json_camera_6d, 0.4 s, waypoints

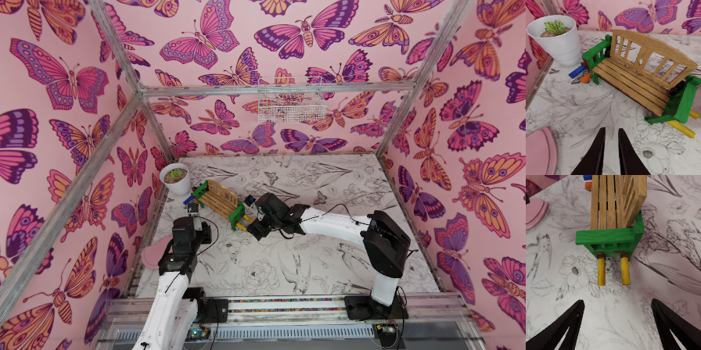R -26 185 859, -52 22 83, 60 -59 54, 84. L -229 186 832, 0 -26 97, 100 -4 -1, 19. Camera 887, -2 -64 -77
{"right": {"position": [-0.026, 0.185, 0.859], "rotation": [-0.606, -0.776, -0.175, 0.602, -0.591, 0.537], "gripper": 0.084}, "left": {"position": [-0.229, 0.186, 0.832], "rotation": [-0.036, -0.966, -0.258, 0.999, -0.036, -0.005], "gripper": 0.019}}

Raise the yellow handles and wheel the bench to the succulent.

{"right": {"position": [-0.029, 0.173, 0.843], "rotation": [-0.585, -0.784, -0.208, 0.600, -0.591, 0.539], "gripper": 0.085}, "left": {"position": [-0.229, 0.186, 0.832], "rotation": [-0.036, -0.966, -0.257, 0.999, -0.036, -0.005], "gripper": 0.019}}
